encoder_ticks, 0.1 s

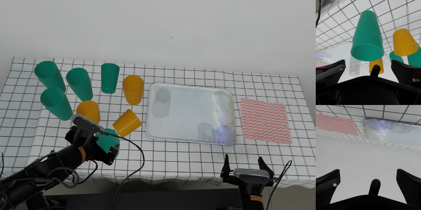R joints -6 -1 -1 0 24 -10, 176 -317 151, 94 -11 -34, 6 98 -17, 100. L joints -56 54 -37 25 40 -42, 206 142 188, 58 -29 -76, 44 90 -1, 100. Camera 5 10 838, 45 -5 -89, 4 -100 8
1984,2037,2037,2042,2320,1932,100,1415,2661,1632,2334,2501,1573,100

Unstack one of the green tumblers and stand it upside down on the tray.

1984,2037,2037,2042,2320,1932,100,1415,2662,1633,2335,2499,1573,100
